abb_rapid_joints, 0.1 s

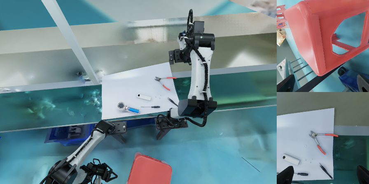R joints -12 76 98 -85 -7 -11, 270 -237 980, 47 2 -88, 2 -100 -1, 94. L joints 146 157 58 -9 -51 -14, -264 223 473, -28 -75 -60, 35 51 -79, 94. Camera -192 24 1510, 47 -3 -88, -10 -100 -2
T_ROB_R: MoveAbsJ [-11.9,76.0,97.9,-84.6,-6.7,-11.0], vmax, fine, tool0;
T_ROB_R: g_MoveTo 94.0;
T_ROB_L: MoveAbsJ [145.7,156.8,58.3,-9.4,-50.5,-14.0], vmax, fine, tool0;
T_ROB_L: g_MoveTo 94.0;

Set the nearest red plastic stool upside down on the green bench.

T_ROB_L: MoveAbsJ [150.7,162.9,62.1,-6.3,-56.7,-16.1], vmax, fine, tool0;
